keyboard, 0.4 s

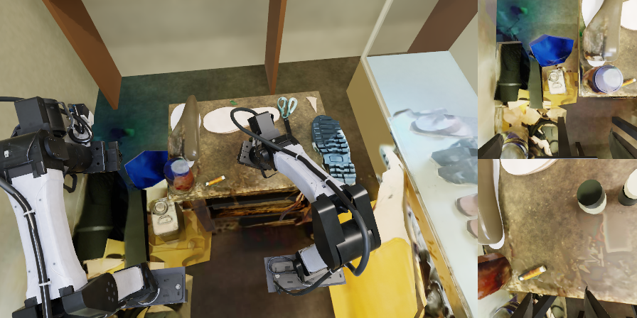R 6 785 423, -36 87 34, 91 41 -7, 44. L -346 588 320, -4 89 45, 100 -1 9, 92. Camera 896, -2 88 48, 100 2 0

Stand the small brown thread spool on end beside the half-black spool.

R> a44 r2 s16 k21 e19 j2 x10
